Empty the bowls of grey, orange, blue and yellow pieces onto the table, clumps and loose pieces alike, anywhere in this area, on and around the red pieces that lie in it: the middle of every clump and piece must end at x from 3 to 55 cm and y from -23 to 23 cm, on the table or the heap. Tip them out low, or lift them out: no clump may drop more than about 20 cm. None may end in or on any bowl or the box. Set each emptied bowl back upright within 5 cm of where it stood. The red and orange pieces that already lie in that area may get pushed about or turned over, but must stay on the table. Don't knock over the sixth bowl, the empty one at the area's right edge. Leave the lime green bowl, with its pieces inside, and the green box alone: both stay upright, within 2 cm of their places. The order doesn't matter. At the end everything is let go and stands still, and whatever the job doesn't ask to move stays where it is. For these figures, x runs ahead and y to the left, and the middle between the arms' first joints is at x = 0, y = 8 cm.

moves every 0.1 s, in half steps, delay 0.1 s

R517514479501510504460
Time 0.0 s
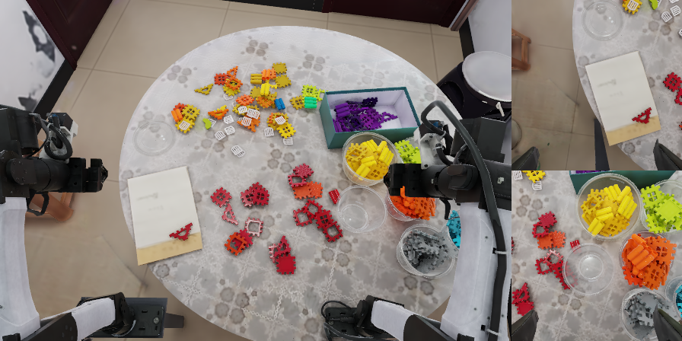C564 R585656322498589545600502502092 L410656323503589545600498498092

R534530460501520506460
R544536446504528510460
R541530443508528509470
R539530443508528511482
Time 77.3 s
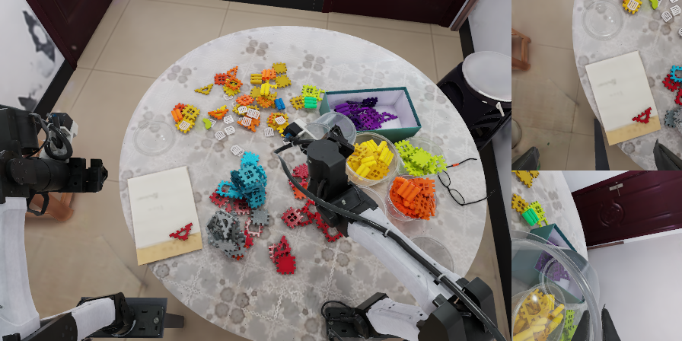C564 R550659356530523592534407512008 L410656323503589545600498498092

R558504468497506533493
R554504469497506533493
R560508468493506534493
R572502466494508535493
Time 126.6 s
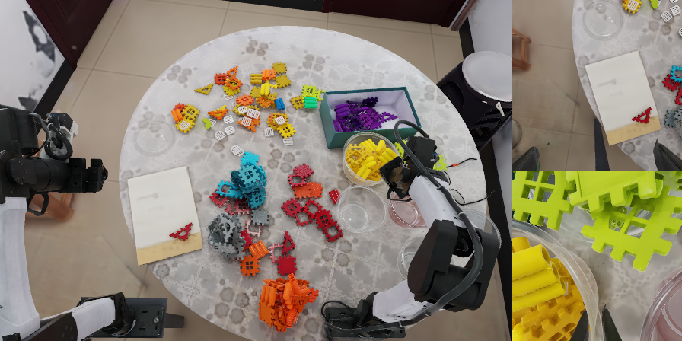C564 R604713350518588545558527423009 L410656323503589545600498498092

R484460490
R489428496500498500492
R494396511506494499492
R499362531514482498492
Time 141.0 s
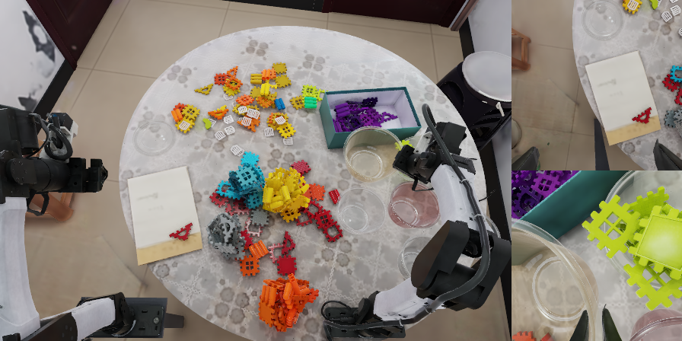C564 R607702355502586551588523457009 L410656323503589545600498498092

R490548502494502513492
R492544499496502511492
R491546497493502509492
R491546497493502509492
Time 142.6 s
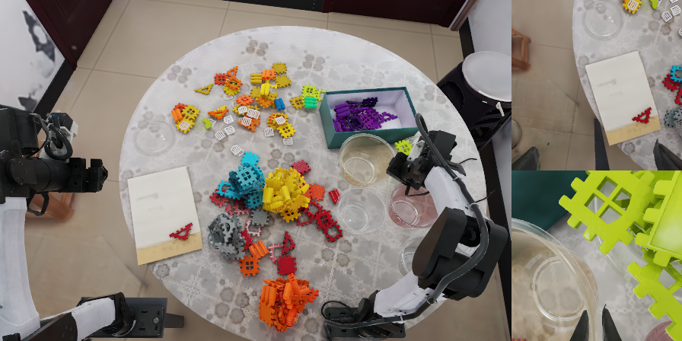C564 R605712355497588548585527455009 L410656323503589545600498498092

hold
hold
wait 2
R500500500500500500524
R500500500500500500524
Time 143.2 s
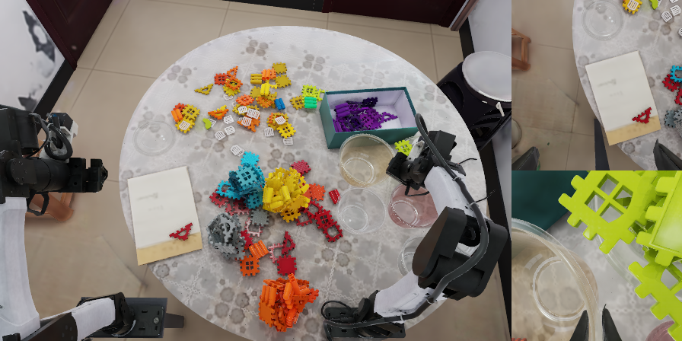C564 R605712355497588548585528455009 L410656323503589545600498498092

R500500500500500500517
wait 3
R498488500502500498500
R494478499506498497500
R495454495511500494500
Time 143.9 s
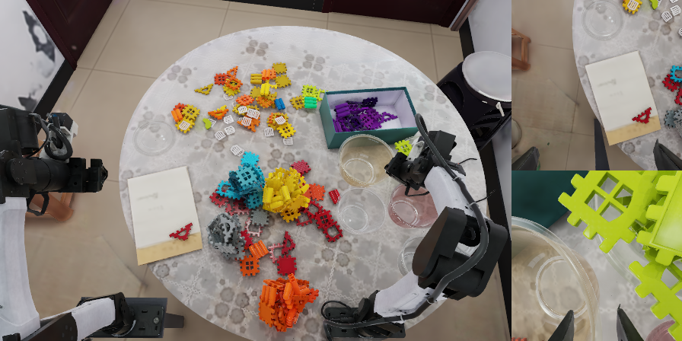C564 R605712355496588548585528455032 L410656323503589545600498498092

R494430489517500491500
R467400481513494492500
R442386477505488491500
R425402486501482492500
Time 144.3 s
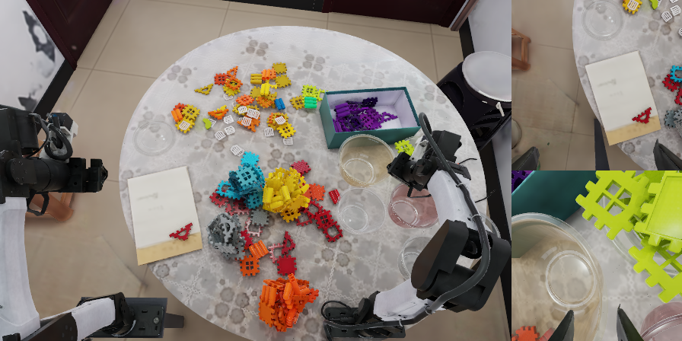C564 R602705351496588548585528456032 L410656323503589545600498498092

R424412504506478487500
R425426502504480487500
R452444502504486489500
R452446502506486489500
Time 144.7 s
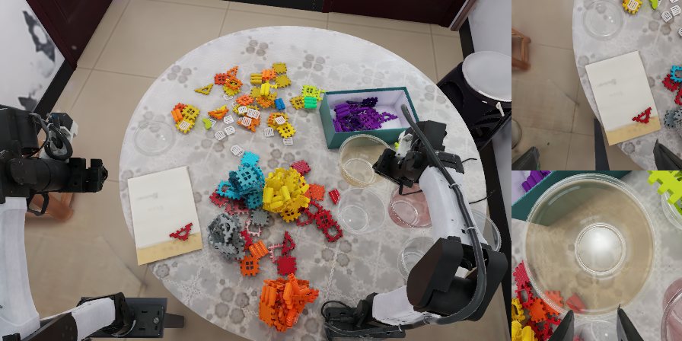C564 R588697348491590543590525465032 L410656323503589545600498498092

R442448495504484487500
R423444490504478487500
R447446498508484489500
R450448494510484488468
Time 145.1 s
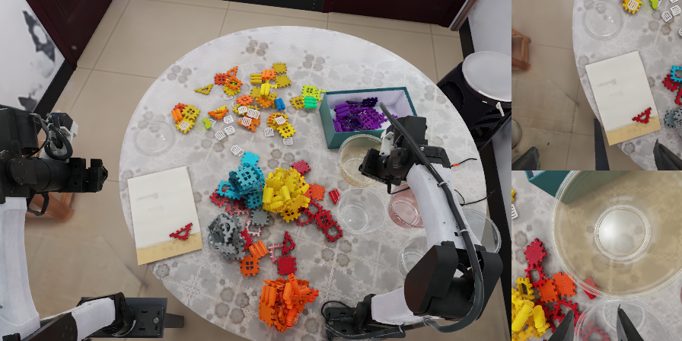C564 R579695346489592537594522473032 L410656323503589545600498498092

R443452487506482489468
R426452480504478487491
R448452490509484491500
R451454488511484490500
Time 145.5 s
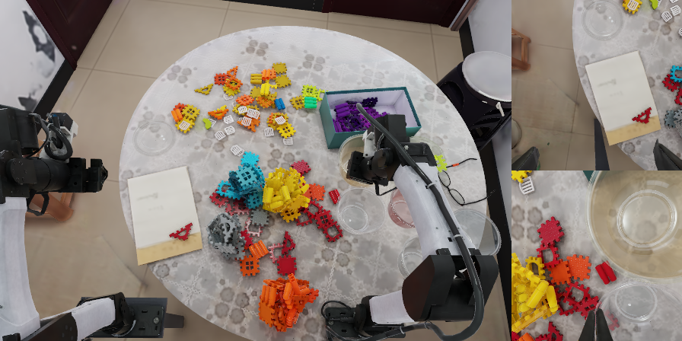C564 R568693342488594533597518483000 L410656323503589545600498498092

R444456479508482489500
R428456471506476487500
R449458484509484491500
R454458481509484491500
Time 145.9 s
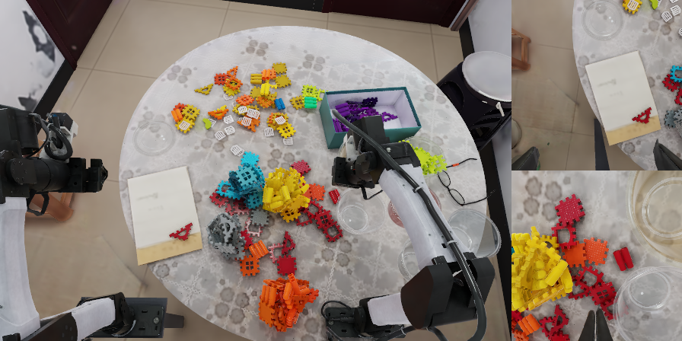C564 R557691337487595527599514496000 L410656323503589545600498498092

R449460472509482491500
R433458464509474491500
R454460477511482492500
R457462474511482492500
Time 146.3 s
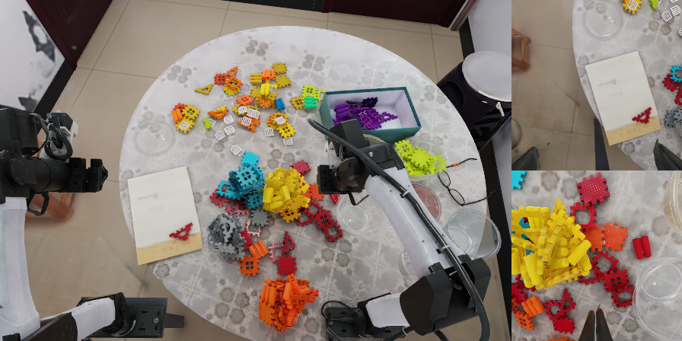C564 R547690331488597523599511507000 L410656323503589545600498498092

R454464465509480491500
R440462453509474491500
R457462473511482494500
R461464470511482494500
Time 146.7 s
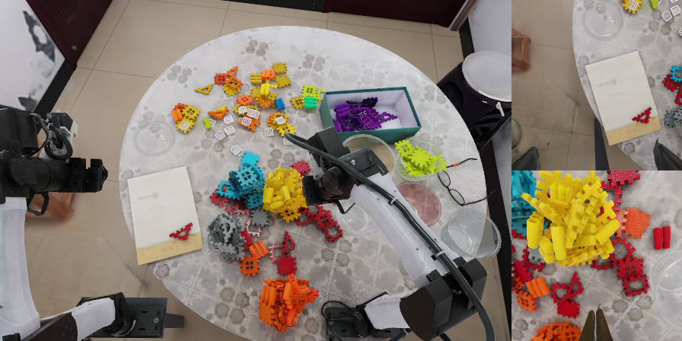C564 R539689323489598518598507520000 L410656323503589545600498498092

R459466458511478492500
R447466446511472490500
R448466442511470492500
R452468441511472492500
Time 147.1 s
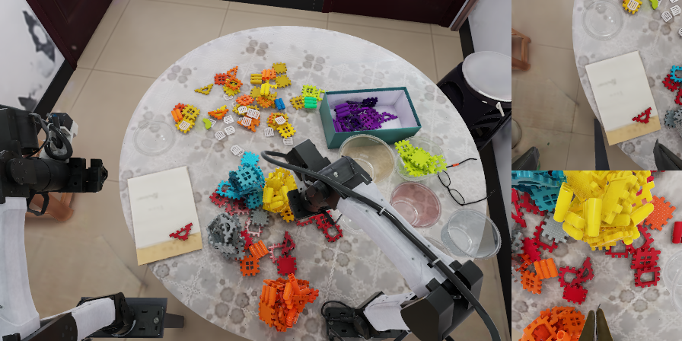C564 R532688316492598515595503532000 L410656323503589545600498498092

R456468442511472494500
R460470440511472494500
R463470435511470494500
R468472438513472494500
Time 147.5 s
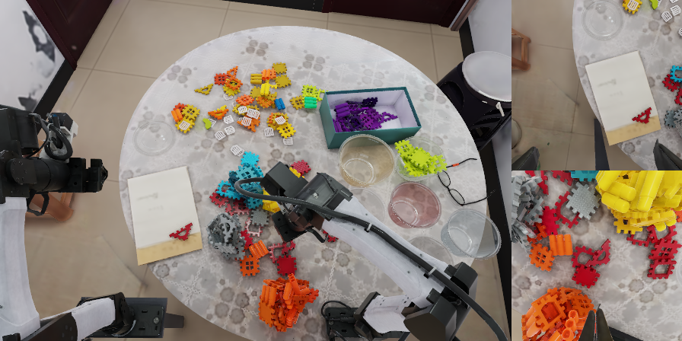C564 R523688302495599512587498550000 L410656323503589545600498498092

R470472438514470496500
R473476435514470496500
R478476439512472496500
R484480436512472496500
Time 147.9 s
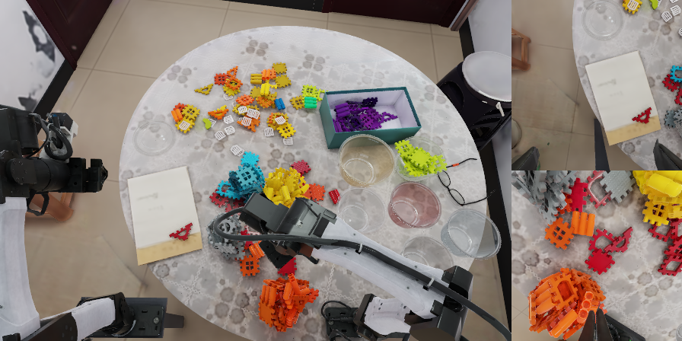C564 R518687289498599511576494565000 L410656323503589545600498498092

R487482433512470496500
R490482439512472496500
R496486436512470496500
R499490431512468496500
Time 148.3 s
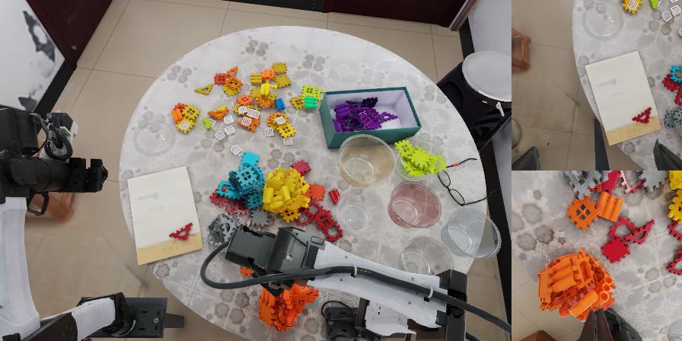C564 R515687277501599512562490577000 L410656323503589545600498498092

R503490441512472496500
R510494440511470494500
R514498435513468494500
R513500443512472496500
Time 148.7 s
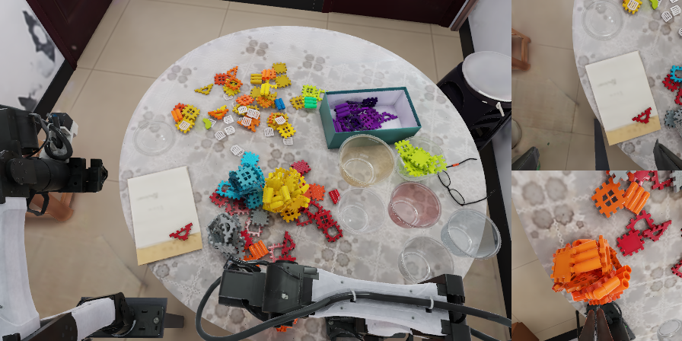C564 R514686267502599514549487586000 L410656323503589545600498498092

R515500445512470496500
R521502440514468496500
R518500450512472498500
R523504452512472498500
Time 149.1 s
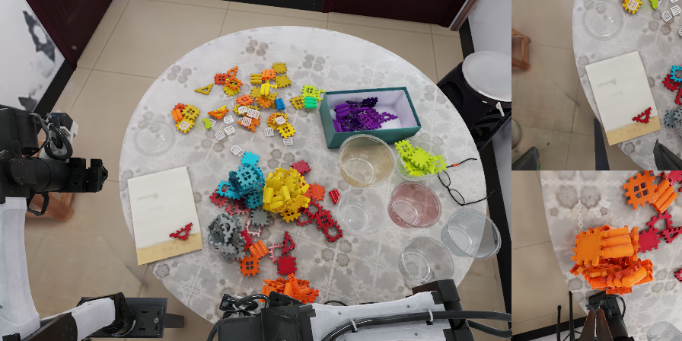C564 R515688253504598517529482594000 L410656323503589545600498498092

R523506454512472498500
R525506453512470498500
R521508464512476500500
R517510477510480500500
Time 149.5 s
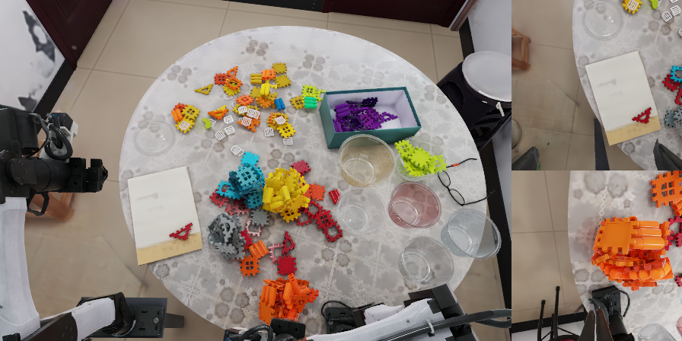C564 R518690243504598520513479597000 L410656323503589545600498498092

R514512484511484502500
R513510490511486502500
R509508491509488503500
R503506491509490505500
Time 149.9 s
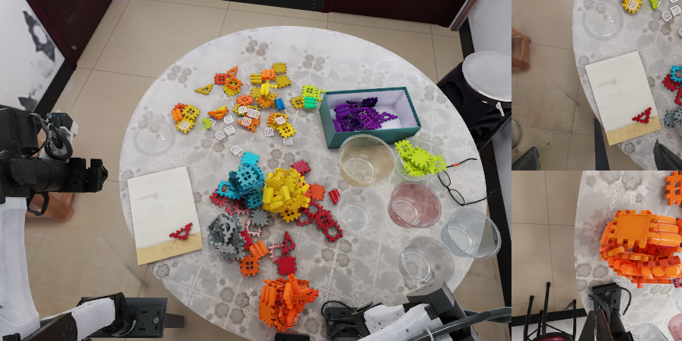C564 R521692239505597523504477597000 L410656323503589545600498498092

R503508491507490505500
R503508491507490503500
R503510493509490503500
R501506496507492503500
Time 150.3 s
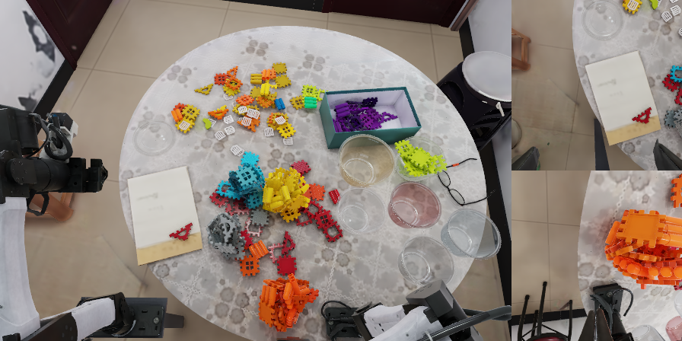C564 R522693237504597524500476597000 L410656323503589545600498498092

R500506502507494503500
R497504505507496503500
R497504505507496505500
R497502505507496505500
R499502504507496503500
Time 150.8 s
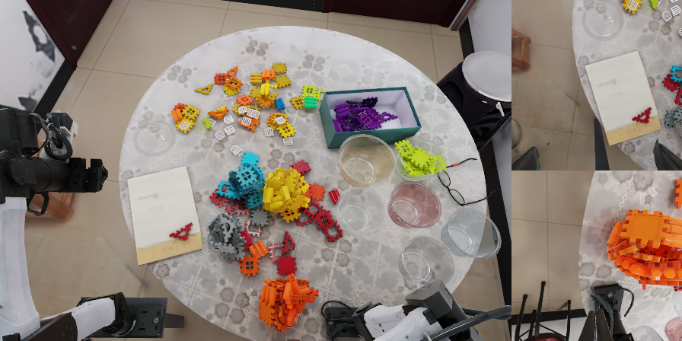C564 R522694236503597525498475597000 L410656323503589545600498498092

R499500504505498503500
R499500504
hold
hold
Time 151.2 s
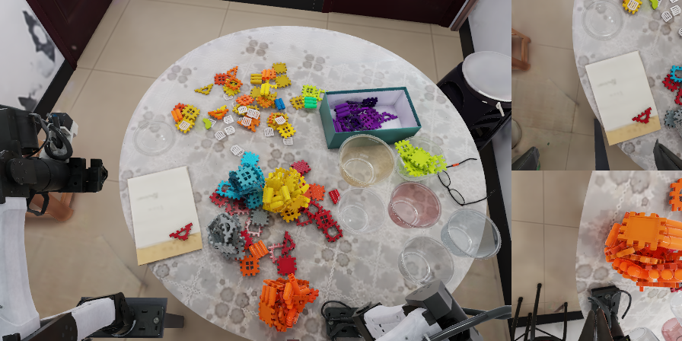C564 R522694237502596527498473596000 L410656323503589545600498498092

hold
hold
R500528500
R500558502
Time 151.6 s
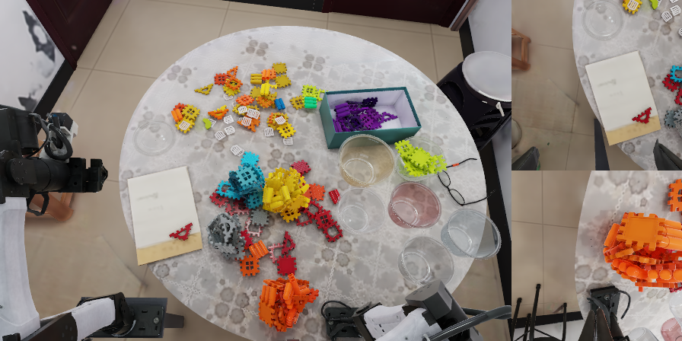C564 R521694237502596527498473596000 L410656323503589545600498498092

R505562507
R506564511
R502570512
R506562511
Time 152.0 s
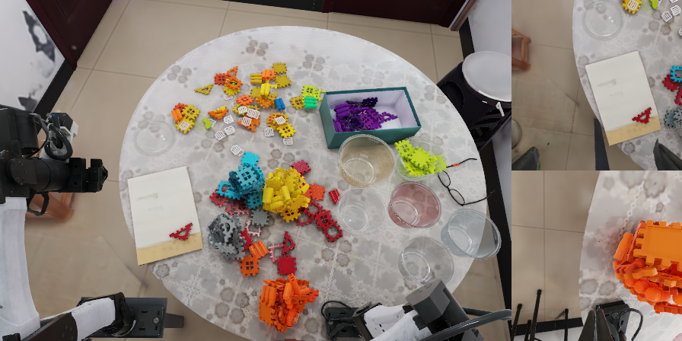C564 R521704236500596526498474596000 L410656323503589545600498498092

R507566517503498493500
R503572520503498495500
R507570529505498493500
R508558535505498491500
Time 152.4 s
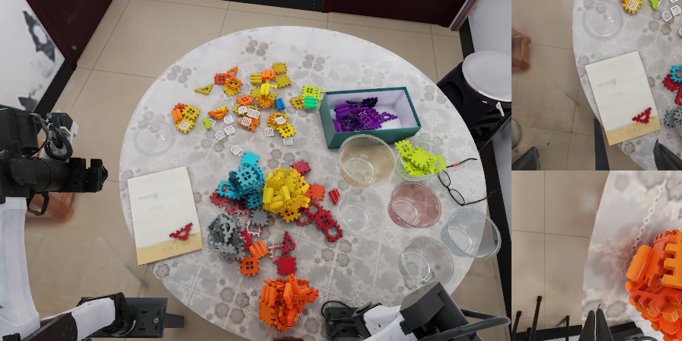C564 R521717238498597526499474597000 L410656323503589545600498498092

R504536538503498491500
R504522540503498493500
R504512538503496493500
R501506534501496496500
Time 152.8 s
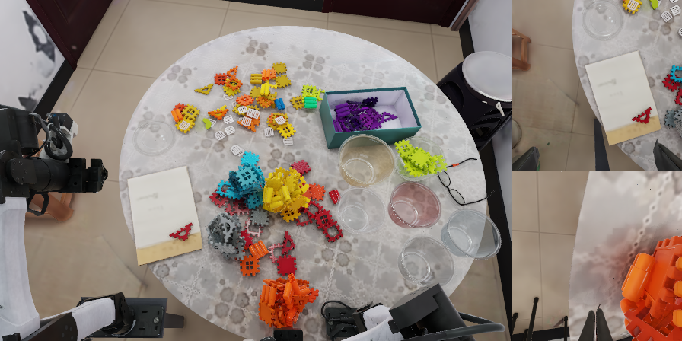C564 R522723243500596527500473596000 L410656323503589545600498498092

R499500533
R499498533
R499496533
R500498535
